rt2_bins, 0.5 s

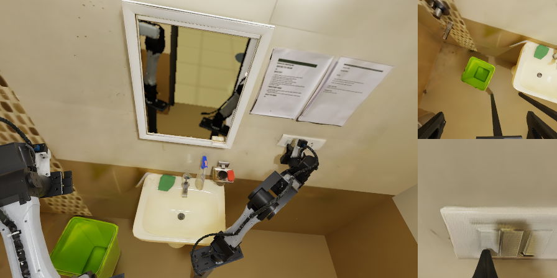R 308 -666 428, 94 -33 -9, -33 -94 0, 0. L 275 269 518, 50 0 -86, -3 -100 -2, 93. Camera -146 18 1177, 57 -32 -75, -31 -94 16

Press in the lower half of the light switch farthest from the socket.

0 129 128 128 128 128 128 255 128 128 128 128 128 128 0
